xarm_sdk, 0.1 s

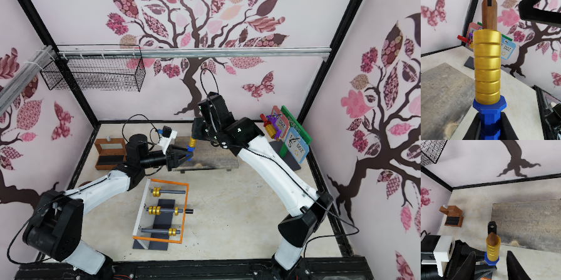R 378 -29 352, 69 38 -62, 15 -91 -39, 36. L 356 17 240, 29 -94 -16, -85 -33 41, 20. Camera -124 -51 889, 64 -2 -77, -2 -100 0
right.set_servo_cartesian([378.3, -28.5, 352.0, -147.9, -43.1, -13.6])
right.set_gripper_position(328)
left.set_servo_cartesian([356.0, 17.3, 239.8, 110.7, -63.9, -1.4])
left.set_gripper_position(180)

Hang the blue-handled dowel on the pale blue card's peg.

right.set_servo_cartesian([380.1, -28.7, 350.2, -148.6, -42.9, -13.2])
left.set_gripper_position(0)
